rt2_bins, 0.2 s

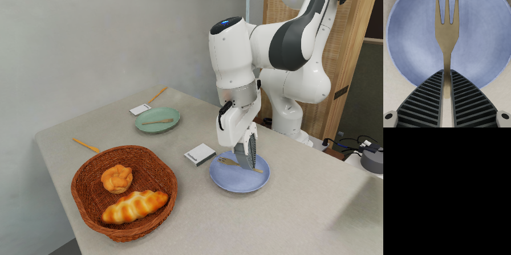R 366 109 52, -3 16 -99, -94 -34 -2, 9. Camera 745 412 514, -47 -69 -56, -78 62 -11

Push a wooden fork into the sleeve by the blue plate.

0 128 128 128 128 128 129 242
